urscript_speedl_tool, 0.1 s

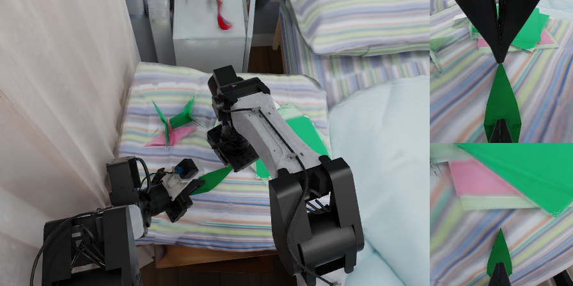R 34 748 316, -8 100 -4, 56 1 -83, 0. L -32 774 275, 75 46 47, 52 2 -86, 0. Camera 793, 0 90 44, 100 0 0

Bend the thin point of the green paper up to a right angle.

speedl(in_tool([0.043, 0.011, 0.024, 0.01, 0.26, 0.06]), a=5) # right
rq_move(193) # right
speedl(in_tool([-0.003, 0.000, 0.002, -0.01, 0.01, -0.02]), a=5) # left
rq_move(255) # left
